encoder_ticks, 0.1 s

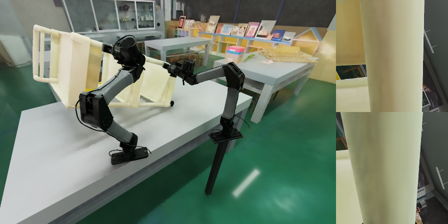R joints 35 93 66 37 11 -69, 439 -40 362, 91 39 16, 3 -43 90, 31. L joints -40 59 70 26 -76 -34, 268 302 518, 77 62 15, 12 -37 92, 30. Camera -562 248 664, 79 -22 -56, -27 -96 0
2449,3101,2795,2470,2179,1263,31,1588,2722,2845,2344,1179,1666,30

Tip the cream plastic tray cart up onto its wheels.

2498,3104,2841,2412,2214,1366,0,1581,2751,3025,2223,1256,1815,0
